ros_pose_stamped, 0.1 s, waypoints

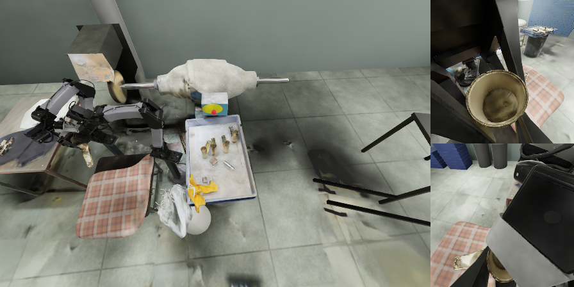R -167 113 281, -47 66 -58, 82 56 -2, 39. L -166 112 238, -17 -91 -37, -98 18 0, 40. Camera -431 -720 1027, 51 14 -85, 27 -96 0
right_pose: {position: {x: -0.1669, y: 0.1128, z: 0.2812}, orientation: {x: -0.419, y: -0.783, z: -0.204, w: 0.411}}
right_gripper: {position: 0.0388}
left_pose: {position: {x: -0.1662, y: 0.1115, z: 0.2380}, orientation: {x: 0.529, y: -0.635, z: 0.358, w: 0.434}}
left_gripper: {position: 0.0399}

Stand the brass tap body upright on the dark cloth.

right_pose: {position: {x: -0.1648, y: 0.1154, z: 0.2762}, orientation: {x: -0.425, y: -0.784, z: -0.212, w: 0.400}}
right_gripper: {position: 0.0574}
left_pose: {position: {x: -0.1638, y: 0.1093, z: 0.2401}, orientation: {x: 0.524, y: -0.633, z: 0.366, w: 0.436}}
left_gripper: {position: 0.0000}
